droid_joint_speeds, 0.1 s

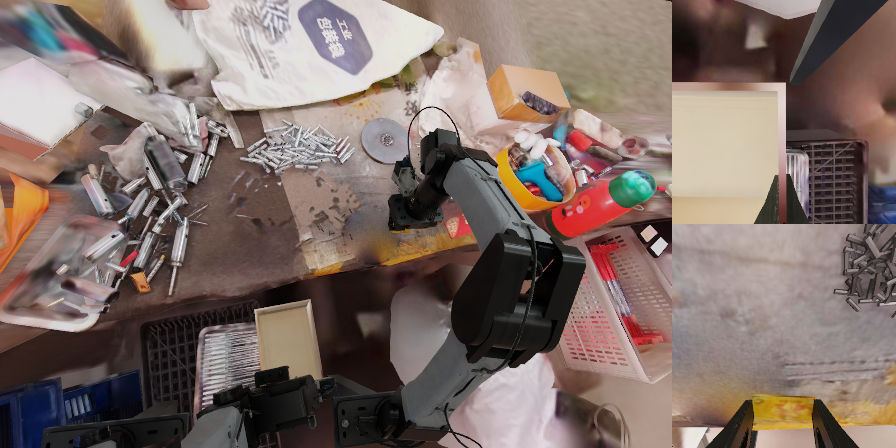R joints -10 122 89 -62 0 -16, 373 -295 33, -7 1 -100, 11 -99 -2, 44. L joints -78 104 25 12 5 3, 49 -53 -63, 1 -40 -91, -99 -13 5, 3. Camera 150 1 700, 31 -21 -93, -6 -98 20

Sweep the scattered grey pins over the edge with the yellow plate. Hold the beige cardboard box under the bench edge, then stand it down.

[0.23, 0.18, 0.24, -0.10, 0.00, 0.41, 0.64, 0.08, 0.28, 0.20, 0.08, 0.01, 0.09, 1.00]
